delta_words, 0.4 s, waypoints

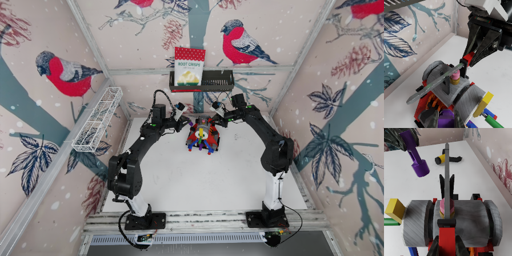R 102 649 595, -83 53 19, 23 2 97, 14. L -36 612 571, 81 35 48, 51 0 -86, 14. Camera 897, -2 77 64, 100 2 0

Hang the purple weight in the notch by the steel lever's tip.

R right 3 up 3 cw 1 tipright 8 close 13 L left 17 down 1 away 3 tipnear 2 ccw 5 tipleft 1 close 14
